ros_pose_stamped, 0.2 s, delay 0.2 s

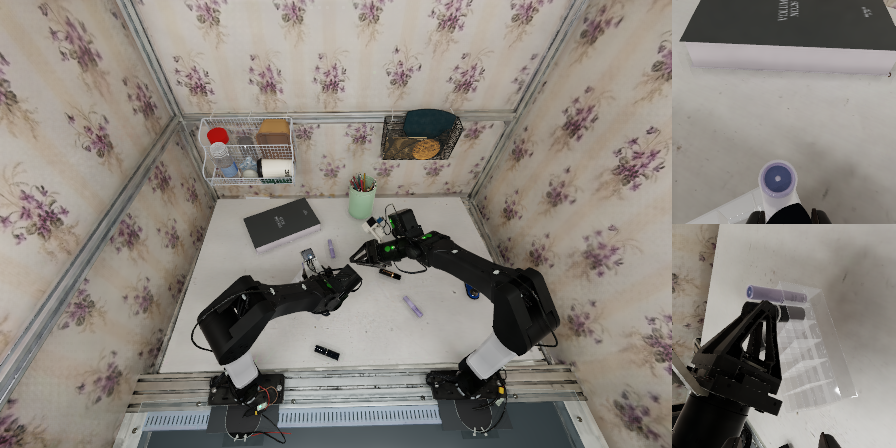R 305 -7 175, 8 83 -55, 28 -55 -79, 38. L 315 143 101, 79 41 -47, 48 -88 4, 20. Camera -135 70 879, 64 -2 -77, -2 -100 1
right_pose: {position: {x: 0.3046, y: -0.0070, z: 0.1752}, orientation: {x: -0.875, y: -0.105, z: -0.101, w: 0.461}}
right_gripper: {position: 0.0381}
left_pose: {position: {x: 0.3146, y: 0.1431, z: 0.1010}, orientation: {x: -0.827, y: -0.223, z: -0.505, w: 0.110}}
left_gripper: {position: 0.0201}

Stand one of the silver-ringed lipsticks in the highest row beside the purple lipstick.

right_pose: {position: {x: 0.3047, y: -0.0070, z: 0.1753}, orientation: {x: -0.875, y: -0.105, z: -0.101, w: 0.461}}
right_gripper: {position: 0.0386}
left_pose: {position: {x: 0.3156, y: 0.1401, z: 0.0930}, orientation: {x: -0.833, y: -0.209, z: -0.498, w: 0.122}}
left_gripper: {position: 0.0137}
